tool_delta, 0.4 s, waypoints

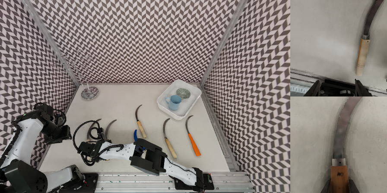R -260 779 240, -15 83 54, 96 -2 29, 21. L -450 655 227, 0 100 1, 95 0 31, 46. Camera 798, -1 78 63, 100 1 0

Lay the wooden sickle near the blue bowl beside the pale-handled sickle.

R506495501502502499479 L500500500
